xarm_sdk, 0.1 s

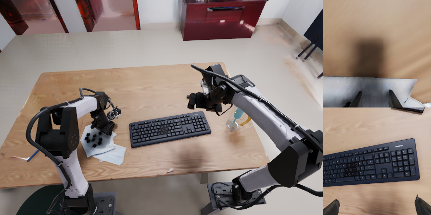R 322 -180 214, 40 21 -89, -3 -97 -24, 91. L 345 275 15, -4 -2 -100, -60 -80 4, 30. Camera -122 11 798, 61 -4 -79, -7 -100 -1
right.set_servo_cartesian([322.3, -180.4, 213.9, -165.3, -22.4, -7.3])
right.set_gripper_position(844)
left.set_servo_cartesian([345.3, 274.7, 15.1, 177.8, 1.4, -37.2])
left.set_gripper_position(274)

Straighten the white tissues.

right.set_servo_cartesian([322.1, -180.6, 213.8, -165.3, -22.4, -7.3])
right.set_gripper_position(850)
left.set_servo_cartesian([358.1, 279.3, 20.0, 179.3, 0.7, -35.0])
left.set_gripper_position(280)
